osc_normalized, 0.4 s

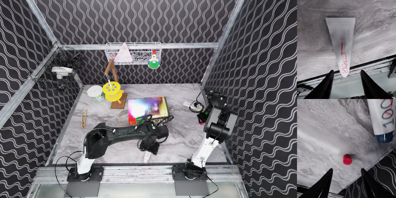R 326 -465 56, 0 1 -100, 50 -86 -1, 66. L 113 -71 56, -16 1 -99, -37 -93 5, 58. Camera -126 -70 867, 63 0 -78, -1 -100 -1

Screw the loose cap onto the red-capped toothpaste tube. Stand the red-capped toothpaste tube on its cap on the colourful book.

[-0.001, 0.001, -0.002, 0.003, 0.002, -0.001, -0.47, 0.001, 0.002, -0.002, 0.003, 0.006, 0.001, -0.28]
